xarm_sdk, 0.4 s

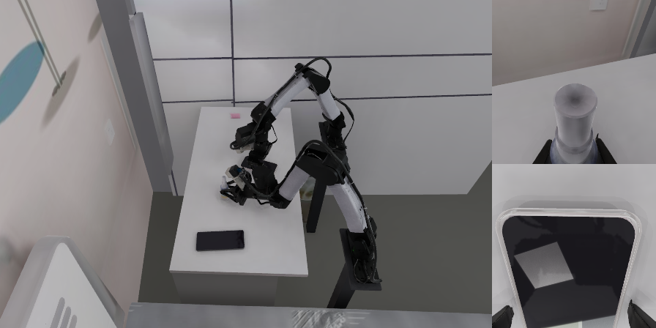R 344 -102 17, 1 2 -100, -32 -95 -2, 92. L 476 71 53, 90 -33 -29, -34 -94 1, 31. Camera 370 914 1032, 2 -71 -71, -100 -3 0
right.set_servo_cartesian([344.5, -102.4, 16.9, -179.0, -0.1, -18.8])
right.set_gripper_position(850)
left.set_servo_cartesian([476.2, 71.2, 53.4, 178.3, -73.2, -18.2])
left.set_gripper_position(289)

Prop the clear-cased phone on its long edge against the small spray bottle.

right.set_servo_cartesian([341.1, -106.3, 9.6, -179.3, -0.1, -19.3])
left.set_gripper_position(0)
